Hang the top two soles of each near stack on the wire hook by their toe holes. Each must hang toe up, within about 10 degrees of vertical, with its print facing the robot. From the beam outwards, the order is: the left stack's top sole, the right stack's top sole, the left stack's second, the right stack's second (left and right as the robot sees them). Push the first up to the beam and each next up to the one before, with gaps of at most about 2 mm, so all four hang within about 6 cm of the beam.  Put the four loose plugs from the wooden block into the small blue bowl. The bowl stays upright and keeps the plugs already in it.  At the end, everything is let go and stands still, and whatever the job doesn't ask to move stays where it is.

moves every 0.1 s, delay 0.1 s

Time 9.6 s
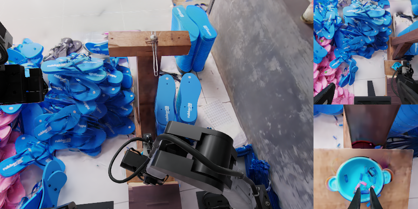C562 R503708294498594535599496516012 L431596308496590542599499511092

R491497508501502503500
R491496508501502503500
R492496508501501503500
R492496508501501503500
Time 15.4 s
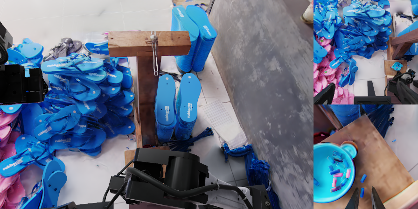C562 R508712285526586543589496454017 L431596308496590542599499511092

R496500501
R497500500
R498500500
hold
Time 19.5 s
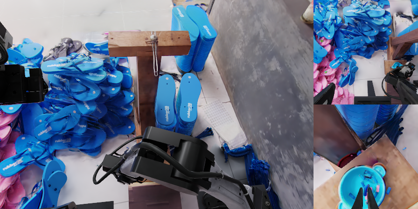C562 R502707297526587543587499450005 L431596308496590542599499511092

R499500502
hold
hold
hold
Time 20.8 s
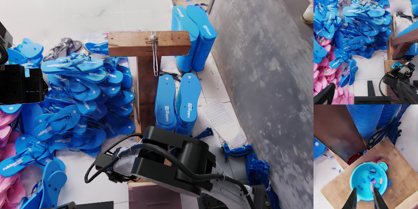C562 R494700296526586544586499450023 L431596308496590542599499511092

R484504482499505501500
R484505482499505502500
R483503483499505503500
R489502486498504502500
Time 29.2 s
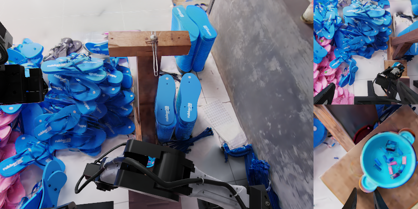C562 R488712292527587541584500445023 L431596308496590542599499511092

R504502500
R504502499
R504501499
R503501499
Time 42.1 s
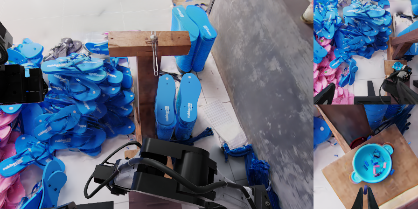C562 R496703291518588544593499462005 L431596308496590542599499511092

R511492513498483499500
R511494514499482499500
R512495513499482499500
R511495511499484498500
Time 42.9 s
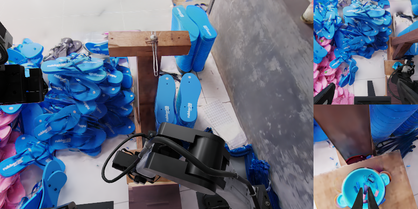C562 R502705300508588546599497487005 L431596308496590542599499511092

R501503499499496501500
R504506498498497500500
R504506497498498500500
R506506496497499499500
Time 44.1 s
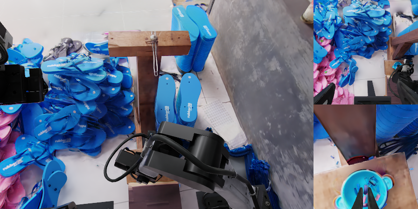C562 R502707299506589545600498490005 L431596308496590542599499511092

hold
hold
hold
R500492500500500500523
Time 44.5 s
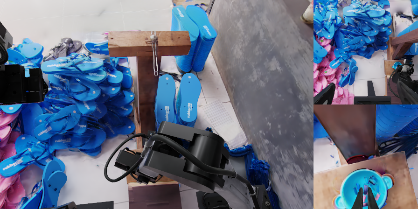C562 R502707299506589545600498490011 L431596308496590542599499511092

R500485500500500500523
R500479499500498500512
R496474499500495502500
R497480496499489503500
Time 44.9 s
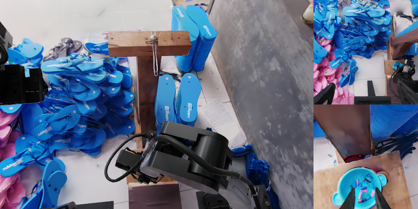C562 R504703299507589544600497492028 L431596308496590542599499511092

R502488492497484502500
R505495488495480500500
R505496487495478499500
R502495488495477500500
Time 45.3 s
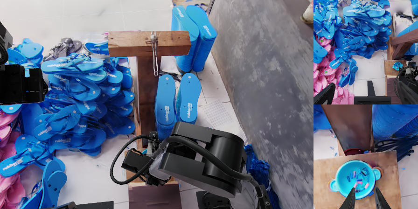C562 R507703295498592540599497512028 L431596308496590542599499511092

R502495488495476500500
R502495488494476501500
R502496487494477501500
R499495490496483501500
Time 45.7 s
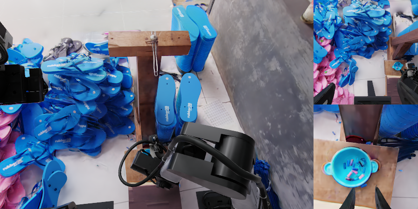C562 R510703291492594534595497531028 L431596308496590542599499511092

R495498493497487501500
R493500497498491501500
R494502498499494501500
R497505498499495500500
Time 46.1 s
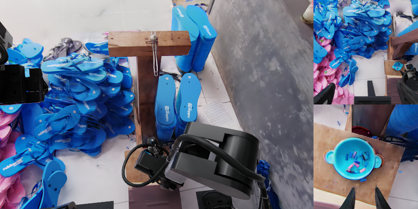C562 R509703290488594531591498541028 L431596308496590542599499511092

R499508497498496500500
R502510496497496499500
R502508497498497499500
R502505497498498499500
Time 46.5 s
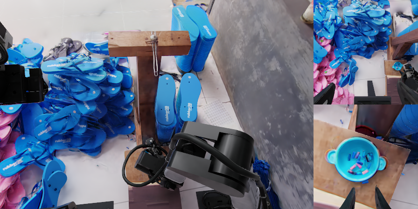C562 R509705289487595529590499544028 L431596308496590542599499511092

R501503498
R500502498
R500502498
R500502498
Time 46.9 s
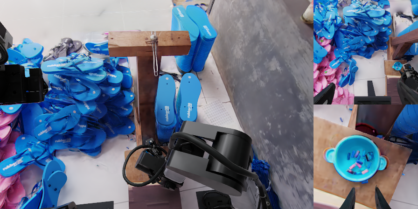C562 R510706289487595529589499545028 L431596308496590542599499511092

hold
hold
hold
hold
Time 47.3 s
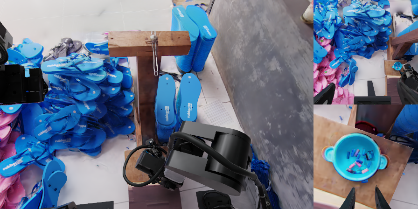C562 R510706289487595528589499545028 L431596308496590542599499511092

R498504501
R498508501501500501500
R497509502
R497508501
R498507501
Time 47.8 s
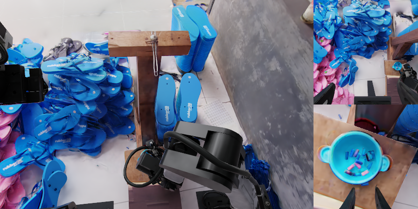C562 R510709288487595528589499545028 L431596308496590542599499511092

R497507502501500502500
R495504502
R497504501
R498504501
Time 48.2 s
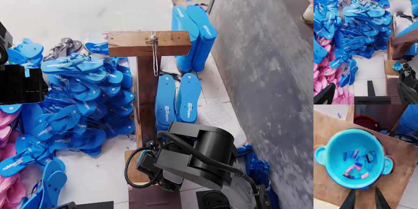C562 R510712289486595528589500545028 L431596308496590542599499511092

R498503501
R497501501
R496499502
R496499502
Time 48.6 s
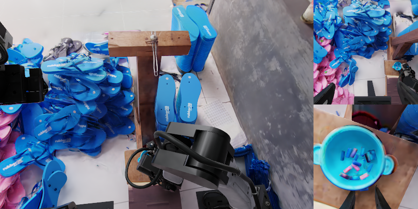C562 R510712289486595529589500545028 L431596308496590542599499511092

R496499502
R496499502
R496499502
R497499501
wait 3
R499500501501500500495
R499500500501500500495
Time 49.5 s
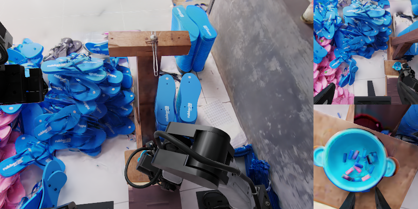C562 R509712289485595529589500545024 L431596308496590542599499511092

R500500500501500500494
R501500500500500500494
R502500501500500500494
R502501500500500499494
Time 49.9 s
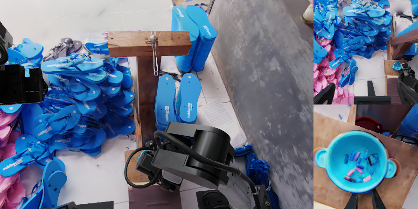C562 R509712289485594529589501545016 L431596308496590542599499511092

R502501499500500499494
R502500499500500499495
R502500500500500500495
R502500500500500500495
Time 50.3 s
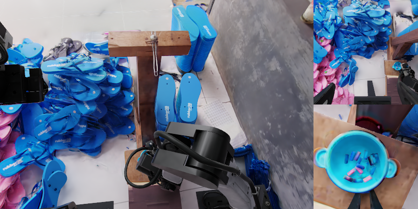C562 R509712289485594529589501545012 L431596308496590542599499511092

R502500500500500499495
R503497496498500499507
R504494492496500498500
R504484492495500498500
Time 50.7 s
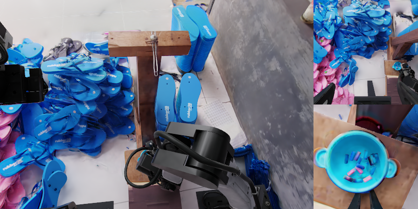C562 R510712289487595528589499545012 L431596308496590542599499511092

R500473493496500500500
R491467499498501504500
R486466503500503506500
R481477512501511505500
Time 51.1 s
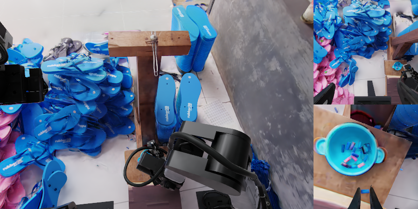C562 R512705287491596525589496545012 L431596308496590542599499511092

R474485520502518506500
R474489519503516506500
R480496519504517504500
R488503517503517502500
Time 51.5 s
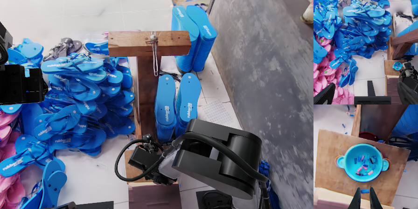C562 R504702292491596528595499532012 L431596308496590542599499511092

R489505518503517502500
R489502517503515502500
R492500514503512501500
R495502511503509501500
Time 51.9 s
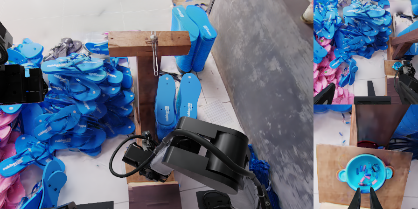C562 R502703295494595530598499522012 L431596308496590542599499511092

R497505509502507501500
R498507507502506501500
R496506507502505502500
R495505508502505502500
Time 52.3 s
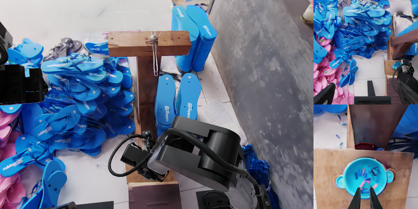C562 R502706295496595531598498519012 L431596308496590542599499511092

R495503508502504502500
R495501507502504502500
R495499507502504502500
R495498507502504502500
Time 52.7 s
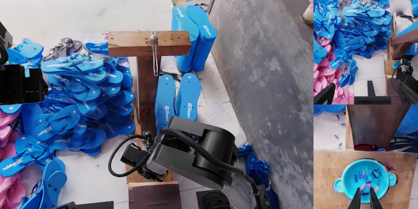C562 R502707295496595531598498518012 L431596308496590542599499511092

R496498507502503502500
R497498506502503502500
R497499505501503502500
R498499503
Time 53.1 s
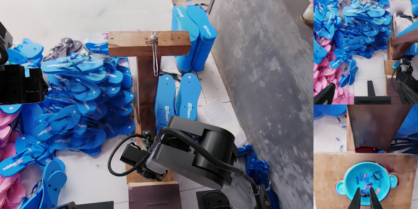C562 R501707296496595532599499516012 L431596308496590542599499511092

R499499502
hold
hold
hold
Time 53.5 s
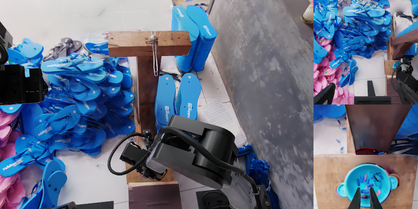C562 R501707297495595532599500515012 L431596308496590542599499511092

hold
R500490500500499500516
R500480500500499500516
R501471504500500500540
R499464510501500502540
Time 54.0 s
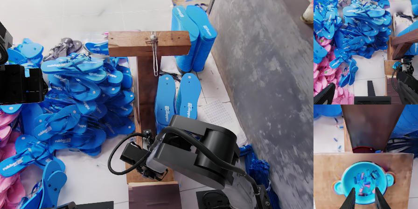C562 R503703297498595531599498514054 L431596308496590542599499511092

R509464525501502503534
R519467536501503503516
R529466540500503503506
R534465535498501502500
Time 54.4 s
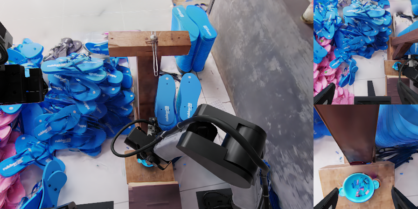C562 R510692311498594534600501503079 L431596308496590542599499511092

R528466529498499502500
R520468528498497502500
R510475526499495502500
R502479530500494504500
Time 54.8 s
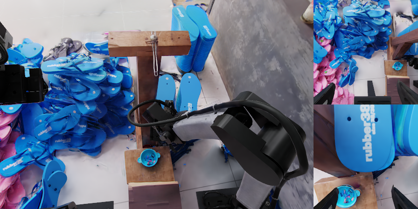C562 R519685322501594533600500499079 L431596308496590542599499511092

R495485525500494504500
R494490519499494503500
R492495508499494502500
R494500500498494501500
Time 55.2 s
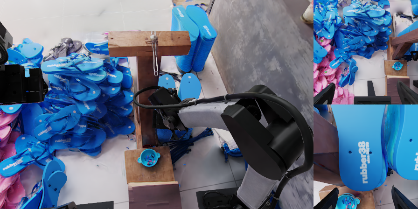C562 R519681329498594535600502500079 L431596308496590542599499511092

R496502496497495501500
R496502496497496501500
R496502496497496501500
R496502496497496501500
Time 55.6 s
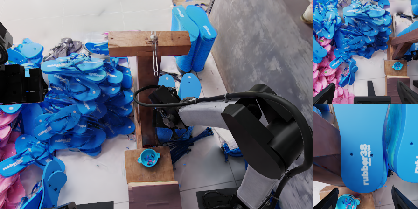C562 R519681329497594534600502501079 L431596308496590542599499511092

R496501497498497501500
R497500498
hold
hold
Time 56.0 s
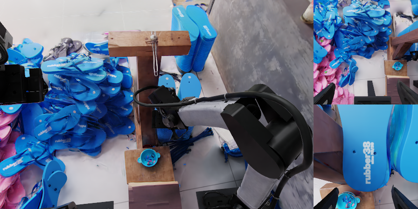C562 R518682328496594533600503504079 L431596308496590542599499511092

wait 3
R500502502
R500504505501500500500
R501506506
R501504506
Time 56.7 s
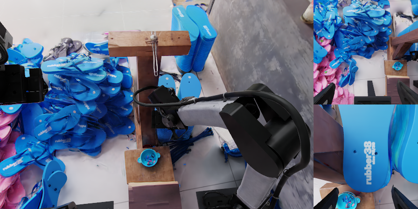C562 R518683328496595532600503504079 L431596308496590542599499511092

R501504506
R501504507
R502506507
R504506506
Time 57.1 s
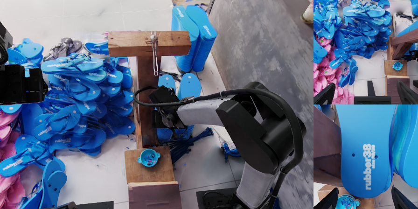C562 R518685330496594533600503504079 L431596308496590542599499511092

R505505506500499501500
R505504504
R507503503499497501500
R509503503498497500500
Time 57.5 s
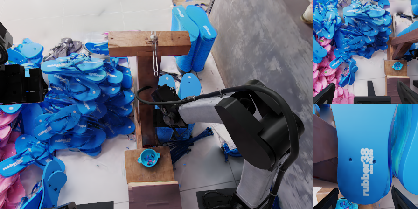C562 R519685331494595532600505506079 L431596308496590542599499511092

R511503502497497500500
R509503501498498500500
R510502501498498500500
R511502501498497500500
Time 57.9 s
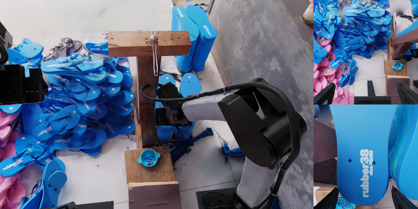C562 R521686332492595530599506508079 L431596308496590542599499511092

R513502501497497500500
R511502500498498499500
R510501501498498499500
R512501502499498499500
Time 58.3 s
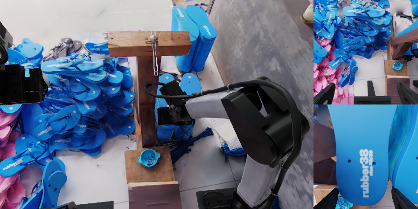C562 R523686332490596527599507511079 L431596308496590542599499511092

R513501503
R510500505499499499500
R507499506498499499500
R503499509
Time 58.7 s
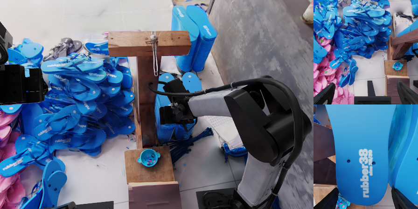C562 R525686333489596524599508513079 L431596308496590542599499511092

R501499510498499500500
R501499508
R500500507497499500500
R499500508496499499500
